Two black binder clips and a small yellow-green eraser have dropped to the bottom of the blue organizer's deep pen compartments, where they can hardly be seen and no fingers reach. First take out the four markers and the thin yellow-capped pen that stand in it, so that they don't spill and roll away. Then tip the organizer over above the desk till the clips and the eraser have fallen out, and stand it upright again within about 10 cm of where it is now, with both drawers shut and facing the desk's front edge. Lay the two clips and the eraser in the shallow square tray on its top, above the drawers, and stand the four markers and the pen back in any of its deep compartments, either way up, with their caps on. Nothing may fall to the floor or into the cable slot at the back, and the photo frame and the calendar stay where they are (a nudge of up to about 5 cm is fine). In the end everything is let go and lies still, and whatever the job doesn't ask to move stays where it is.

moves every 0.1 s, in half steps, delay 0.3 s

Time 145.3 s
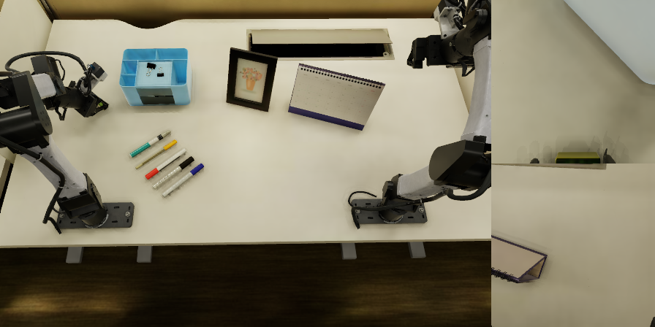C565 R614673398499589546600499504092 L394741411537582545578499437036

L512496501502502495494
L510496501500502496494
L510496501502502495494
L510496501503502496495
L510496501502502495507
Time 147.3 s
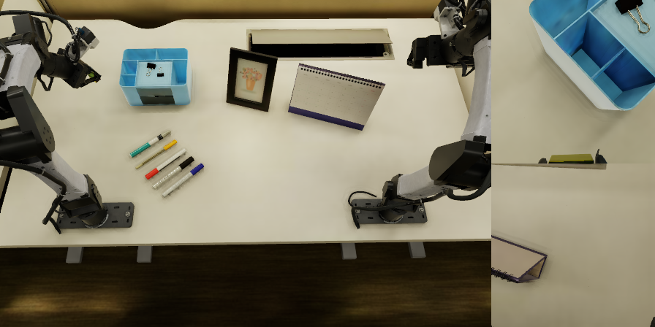C565 R614673398499589546600499504092 L399710413540581543577496437027

L511476503502500492500
L509476504503500494500
L507476505504500495500
L507476508504502495500
L507476508504502495500
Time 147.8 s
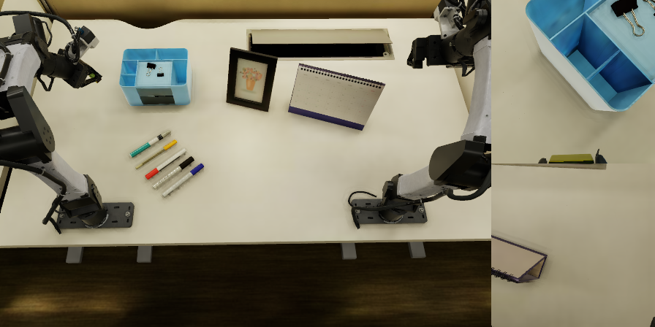C565 R614673398499589546600499504092 L400710412542581542578493437027

L507476508507502496500
L505474509507502496500
L505474509507502496500
L505474509507502496500
L505474509507502496500
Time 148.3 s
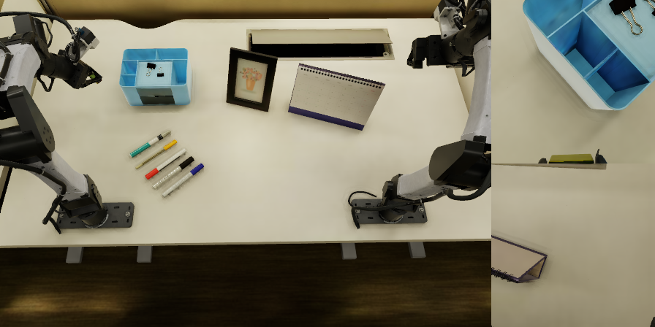C565 R614673398499589546600499504092 L400710412542581542578492438027

L505474509507502496500
L505474509507502496500
L503476510506500499500
L501482506
L501490502
L501492502
L501492502
L501492502
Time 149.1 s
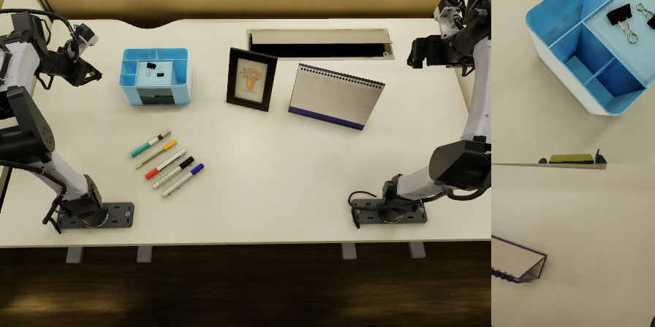C565 R614673398499589546600499504092 L400708413543579543577492437027

L501492502
L501492502
L501492502
L501492502
L501492502
L501494502
L500494500
L500496500
L502496499
hold
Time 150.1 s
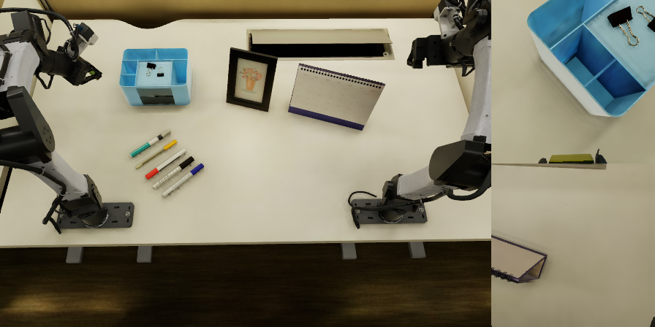C565 R614673398499589546600499504092 L401707413543579543577492437027

hold
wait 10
L521508500497492499500
L544514501496482500500
L565512506494470501500
L571518505488460502500
